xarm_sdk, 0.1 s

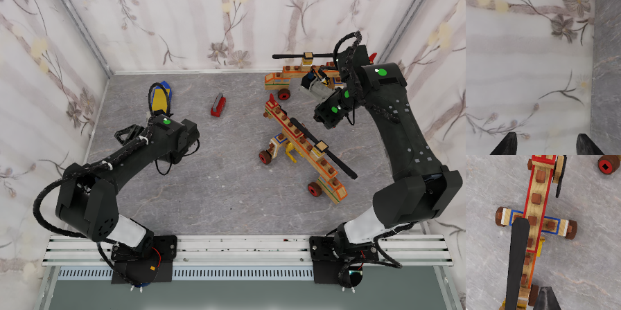R 328 -217 242, 27 26 -93, 72 -69 1, 0. L 268 340 227, 38 89 -26, 0 -28 -96, 49. Camera -127 9 879, 47 2 -88, 1 -100 -2
right.set_servo_cartesian([328.0, -217.4, 241.9, 179.3, -22.0, 46.6])
right.set_gripper_position(0)
left.set_servo_cartesian([267.6, 340.1, 227.4, -104.9, -6.0, -21.8])
left.set_gripper_position(435)

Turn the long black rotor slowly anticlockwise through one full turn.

right.set_servo_cartesian([326.1, -217.3, 232.4, 179.9, -20.0, 47.1])
left.set_servo_cartesian([267.7, 340.0, 227.6, -104.9, -6.0, -21.8])
left.set_gripper_position(433)
